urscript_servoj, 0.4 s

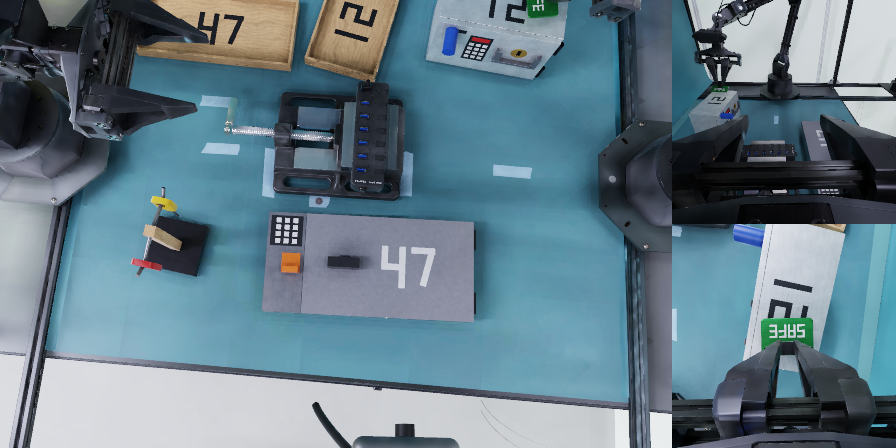R joints -57 -17 37 22 57 -74, 217 -251 166, 3 40 -92, 99 10 7, 11. L joints -1 -53 68 -1 -15 0, -4 176 297, -1 -100 -2, -100 1 2, 70. Camera -250 14 790, 20 1 -98, 8 -100 1
servoj([-0.9967, -0.2926, 0.6456, 0.3806, 0.9990, -1.2848]) # right
rq_move(214) # right
servoj([-0.0161, -0.9336, 1.1897, -0.0175, -0.2553, -0.0069]) # left
rq_move(0) # left

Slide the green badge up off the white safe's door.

servoj([-1.0702, -0.2754, 0.6883, 0.5475, 0.9730, -1.3494]) # right
rq_move(255) # right
